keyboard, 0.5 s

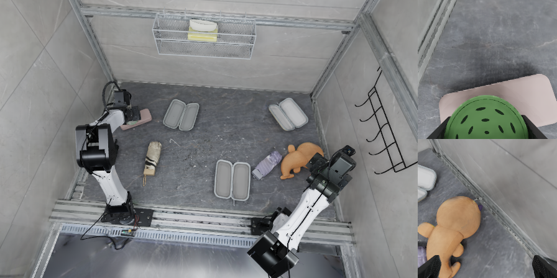R 471 784 344, 53 65 54, 72 -1 -70, 93. L -372 912 674, -17 80 57, 97 4 23, 67. Camera 985, 2 86 51, 100 -2 0

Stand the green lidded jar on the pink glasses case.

L> s1 x41
